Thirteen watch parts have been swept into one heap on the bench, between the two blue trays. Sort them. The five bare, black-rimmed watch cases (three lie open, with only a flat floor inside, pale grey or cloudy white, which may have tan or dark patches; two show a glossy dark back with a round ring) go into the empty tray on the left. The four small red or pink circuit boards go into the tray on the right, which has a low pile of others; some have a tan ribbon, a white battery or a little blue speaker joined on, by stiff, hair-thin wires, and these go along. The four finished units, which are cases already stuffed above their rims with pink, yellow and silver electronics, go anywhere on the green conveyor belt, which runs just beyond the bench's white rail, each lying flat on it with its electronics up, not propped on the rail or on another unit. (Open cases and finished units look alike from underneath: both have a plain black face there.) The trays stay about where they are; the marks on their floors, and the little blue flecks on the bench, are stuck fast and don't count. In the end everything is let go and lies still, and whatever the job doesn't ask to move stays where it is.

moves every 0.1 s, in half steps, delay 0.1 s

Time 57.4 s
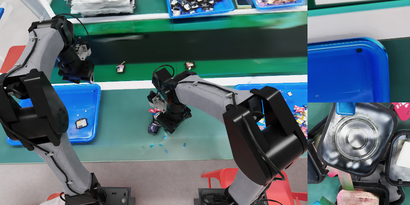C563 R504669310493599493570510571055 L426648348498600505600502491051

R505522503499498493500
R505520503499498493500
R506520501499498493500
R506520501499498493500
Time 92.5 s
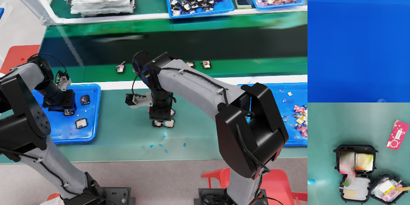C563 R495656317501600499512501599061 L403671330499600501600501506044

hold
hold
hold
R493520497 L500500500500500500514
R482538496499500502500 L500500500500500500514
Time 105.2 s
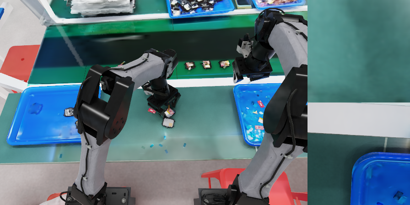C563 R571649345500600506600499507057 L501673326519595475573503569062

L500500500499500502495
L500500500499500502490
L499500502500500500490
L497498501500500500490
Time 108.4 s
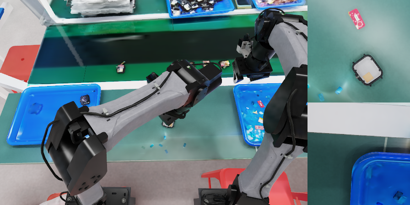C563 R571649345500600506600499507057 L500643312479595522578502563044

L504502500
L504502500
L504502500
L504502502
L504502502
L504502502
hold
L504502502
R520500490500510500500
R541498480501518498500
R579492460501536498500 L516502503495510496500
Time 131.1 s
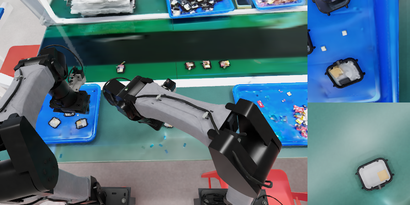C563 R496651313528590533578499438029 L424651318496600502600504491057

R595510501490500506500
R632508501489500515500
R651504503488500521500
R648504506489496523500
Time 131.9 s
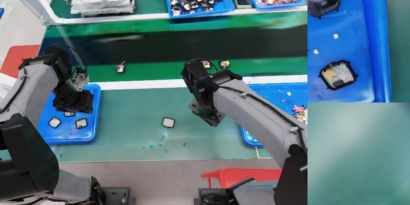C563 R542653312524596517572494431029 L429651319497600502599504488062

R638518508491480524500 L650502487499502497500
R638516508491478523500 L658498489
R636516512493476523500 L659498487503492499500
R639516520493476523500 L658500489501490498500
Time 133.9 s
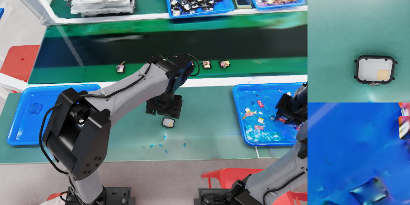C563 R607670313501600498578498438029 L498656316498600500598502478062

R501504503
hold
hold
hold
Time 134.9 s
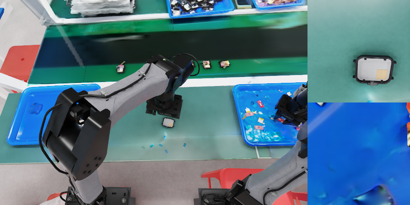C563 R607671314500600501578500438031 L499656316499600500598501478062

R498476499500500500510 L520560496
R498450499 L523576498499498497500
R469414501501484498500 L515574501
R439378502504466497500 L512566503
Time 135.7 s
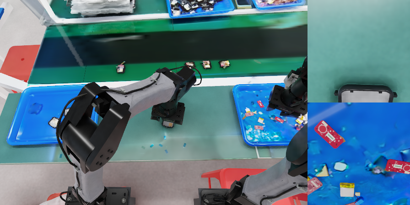C563 R592655317503600506591500459042 L502669315498600499598501478062

R385466481496458500500 L503530499
R416470482498470499500 L500528496
R453474482498484499500 L500524496
R475476483500492500500 L498520495
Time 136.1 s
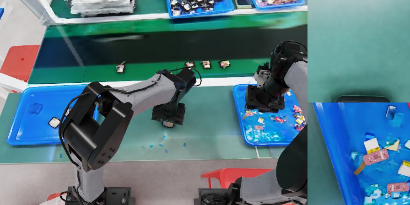C563 R574652317501600506598500482042 L502671316499600499598501478062

R487478485 L498518495
R489480486 L498518495
R489480486 L498518495
R489480486 L498514495
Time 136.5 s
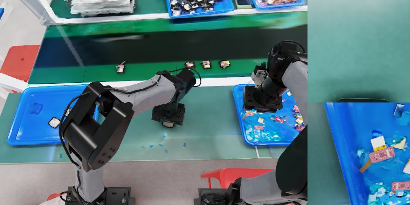C563 R573652317501600505599500483042 L502672316499600499598501479062

R491482487 L501508498500500500495
R491488491 L502504501500500500495
R494496495 L502502501500500500490
L500500500500500500490
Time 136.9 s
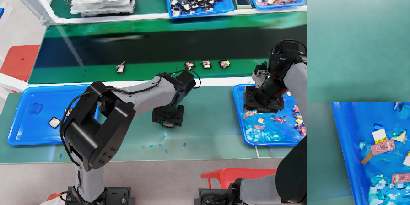C563 R572649315501600506599500484042 L502673315499600499598500479056

L498500499501500503490
L498500499501500503490
L497500501501500503490
L496500500501500503490
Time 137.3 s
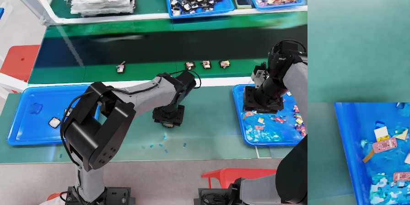C563 R571649315501600505599500484042 L503673315500600499598500479045

L496500500501500503495
L496500500499500502495
L496486498499500502495
L498472499499500502505
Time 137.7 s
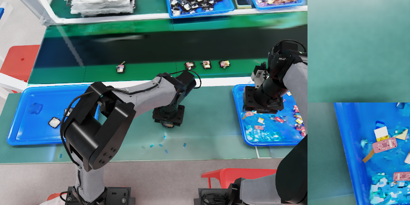C563 R571649315501600505599500484042 L503673315500600499598500479044

L495452496507492503500
L496432494518482504500
L494408488536466504500
L488386483554452503500
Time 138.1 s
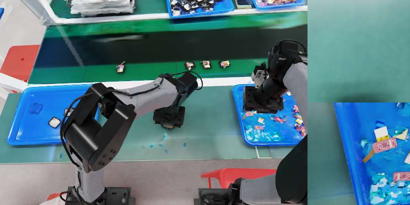C563 R571649315501600505599500484042 L503671313497600500598503483044

L477386474561442502500
L471398473562438501500
L466424484553444501500
L463440494544452501500
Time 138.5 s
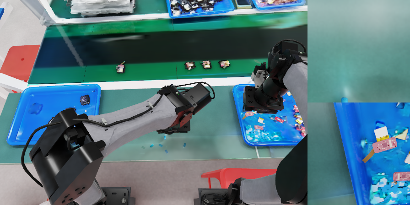C563 R571649315501600505599500484042 L503657306495597524600504504044

L468456507531466499500
L472464511522476500500
L478468514516486499500
L481468511513492500500
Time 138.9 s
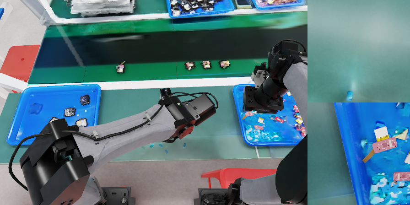C563 R571649315501600505599500484042 L501654304490594534598503519044

L482470509513496502500
L482470509511496501500
L486474507509498500500
L489484504
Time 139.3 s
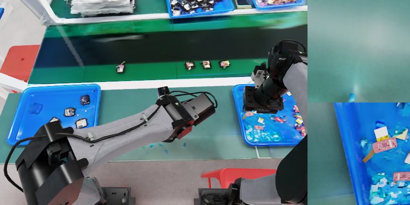C563 R571649315501600505599500484042 L500652305490593537598502522044

L492496503
L496502500
hold
hold
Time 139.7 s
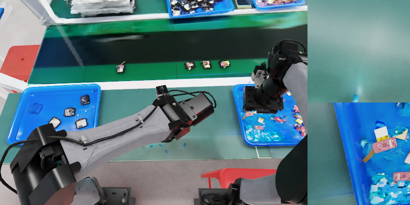C563 R571649315501600505599500484042 L499650305490592539598502522044

hold
L480502508498498499500
L460504514495496497500
L421504527491494496500
L395502539489494490500
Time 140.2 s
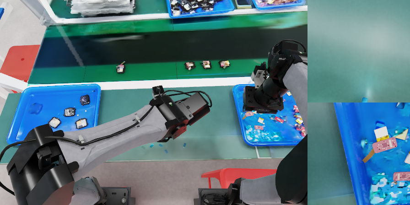C563 R571649315501600505599500484042 L494651306487592537597504525044

L382504543485496486500
L384508544484500482500
L387510546483504481500
L389512547483508481500
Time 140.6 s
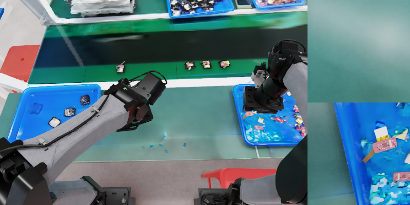C563 R571649315501600505599500484042 L468652313483594529593505537044

L391510552484510479500
L392508555486512478500
L394508560488512479500
L393506571488512479500
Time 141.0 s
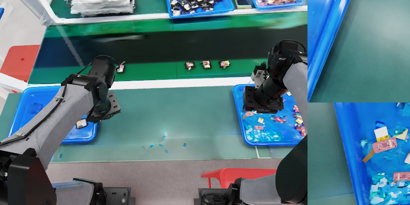C563 R571649315501600505599500484042 L443654318486597517589505545044

L390506574490512480500
L384506571490510480500
L381508563487508481500
L379510560487506481500
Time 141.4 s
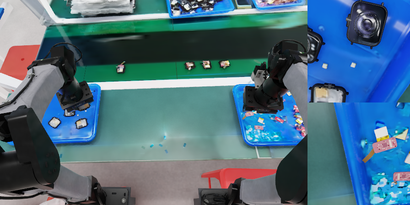C563 R571649315501600505599500484042 L420655328489599510587505549044

L379512558487504481500
L380514551485504480500
L402534542487504481500
L425556533489504481500
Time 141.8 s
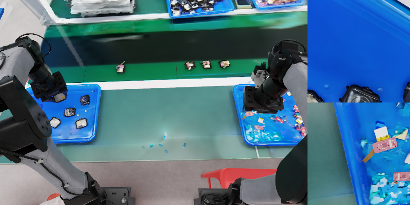C563 R571649315501600505599500484042 L399655336491600503585506552044

L465576517493506483500
L489582515496508485500
L501570516502508487500
L502562519505506489500
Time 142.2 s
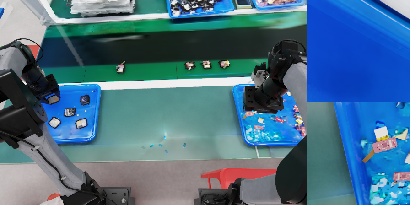C563 R571649315501600505599500484042 L388663338495600496585507552044

L503552517507504490500
L505540518507502490500
L505532518507502490500
L505528518507502490500
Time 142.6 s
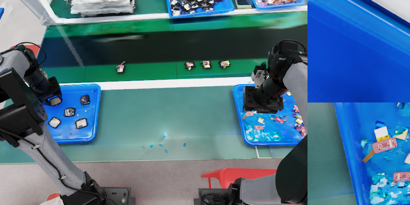C563 R571649315501600505599500484042 L388668338495600496586507551044

L506528516505502489500
L507528514505502489500
L506526512504502491500
L504516511503502493500
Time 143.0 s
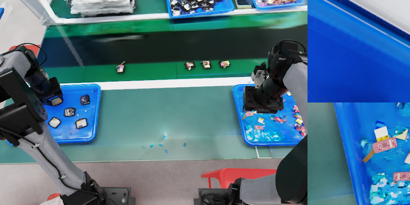C563 R571649315501600505599500484042 L388670339497600497586504550044

L503506508
L503500504
L501498503
L499498502
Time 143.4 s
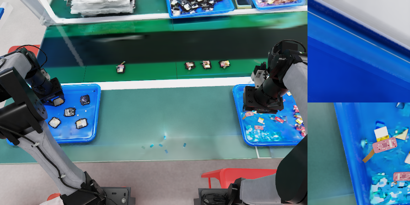C563 R571649315501600505599500484042 L389672340500600498587501550044

L497498501
L497496501
L497496501
L497496501
L497496501
L497498501
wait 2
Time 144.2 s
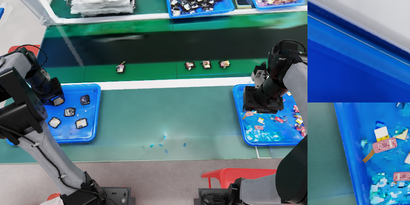C563 R571649315501600505599500484042 L389672340500600498587501550044

hold
hold
L499500497500500500514
L499500497500500500514
L499500497500500500510
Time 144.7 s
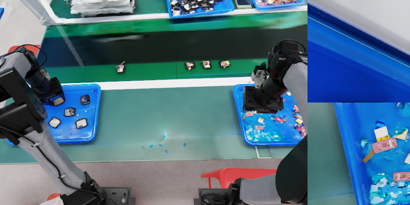C563 R571649315501600505599500484042 L388671340500600499587501550053

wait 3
L501472498
L501446498
L503404499505500503500
L501370498510500507500
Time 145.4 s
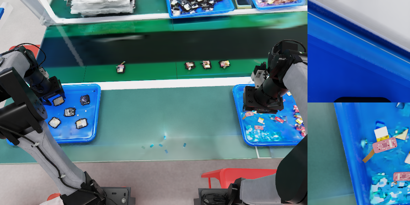C563 R571649315501600505599500484042 L388669341500600499587501550058

L506370492510500507500
L506374492512500508500
L505410489508500506500
L508444488
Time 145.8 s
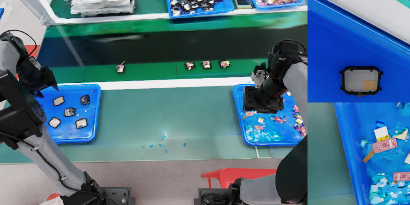C563 R571649315501600505599500484042 L387655342497600503587501550058

L507466490
L503468493
L502468496
L502468496
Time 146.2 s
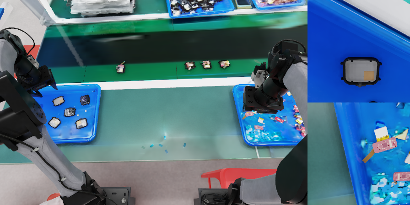C563 R571649315501600505599500484042 L388653341497600502587501550058

L501470498505500503500
L500474500505500503500
L499482502
L499494502
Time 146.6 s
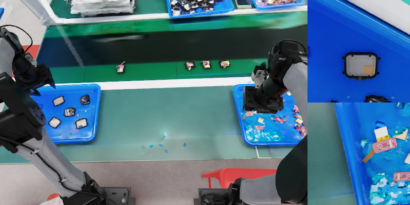C563 R571649315501600505599500484042 L388650340497600504587501550058

hold
L501504498
L500504500
L501504498
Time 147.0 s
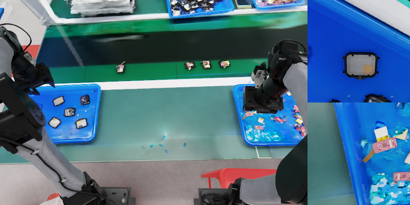C563 R571649315501600505599500484042 L388649341496600505587501550058

L500504500
L500504500
L500504500
L500504500
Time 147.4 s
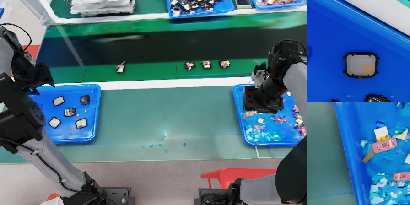C563 R571649315501600505599500484042 L388649341496600505587501550058

L500504500
L500504500
hold
hold
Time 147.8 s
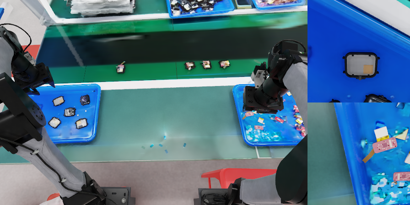C563 R571649315501600505599500484042 L388649341496600505587501550058

hold
hold
hold
hold
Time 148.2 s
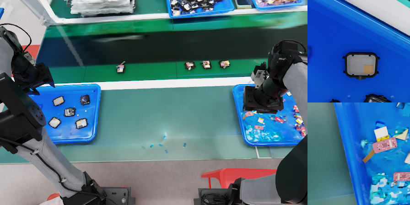C563 R571649315501600505599500484042 L388649340496600505587501550058

done
